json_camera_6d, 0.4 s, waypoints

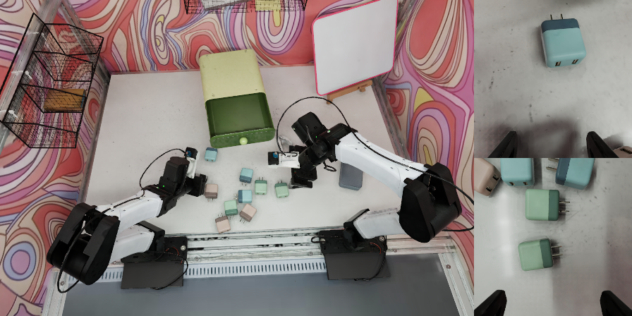R 171 49 919, -32 42 85, 2 -89 45, 81. L -136 64 1002, 31 -19 93, 94 23 -26, 60. Camera 933, -2 -47 -88
{"right": {"position": [0.171, 0.049, 0.919], "rotation": [-0.946, -0.165, -0.278, 0.023, -0.892, 0.451], "gripper": 0.081}, "left": {"position": [-0.136, 0.064, 1.002], "rotation": [0.168, -0.954, -0.247, 0.937, 0.232, -0.260], "gripper": 0.060}}

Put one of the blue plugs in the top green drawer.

{"right": {"position": [0.169, 0.062, 0.929], "rotation": [-0.936, -0.048, -0.349, -0.129, -0.875, 0.466], "gripper": 0.081}, "left": {"position": [-0.119, 0.028, 0.996], "rotation": [0.092, -0.912, -0.400, 0.946, 0.206, -0.251], "gripper": 0.060}}
